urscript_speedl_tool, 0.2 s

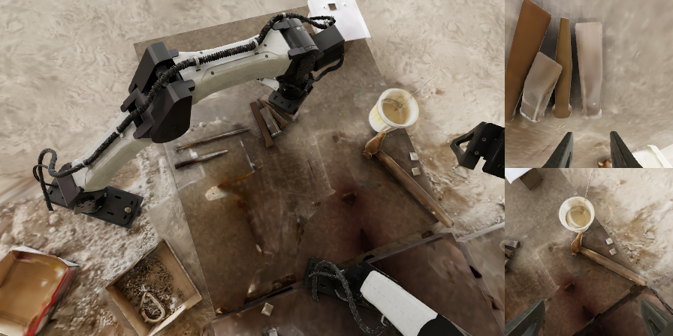R 432 397 136, 15 89 44, 95 0 -32, 93. L 171 637 331, 23 97 2, 56 -15 82, 35. Camera 701, 11 96 25, 99 -11 0

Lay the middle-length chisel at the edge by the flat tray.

speedl(in_tool([0.000, 0.000, 0.000, 0.00, 0.00, 0.00]), a=5) # right
rq_move(0) # right
speedl(in_tool([0.007, -0.014, 0.048, 0.08, 0.03, -0.01]), a=5) # left
rq_move(158) # left
